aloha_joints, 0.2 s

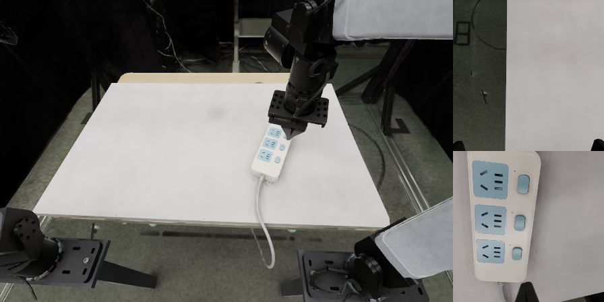R joints 26 91 69 -66 3 42, 256 -182 110, 5 -3 -100, -27 -96 2, 0. L joints 14 76 98 -85 7 11, 267 342 312, 46 -1 -89, 1 -100 2, 95. Camera -48 -67 461, 59 5 -81, 5 -100 -2
[0.238, 1.323, 1.703, -1.483, 0.125, 0.197, 1.00, 0.451, 1.590, 1.200, -1.155, 0.047, 0.726, 0.00]

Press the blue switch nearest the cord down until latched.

[0.238, 1.323, 1.703, -1.483, 0.125, 0.197, 1.00, 0.486, 1.678, 1.160, -1.062, 0.006, 0.849, 0.00]
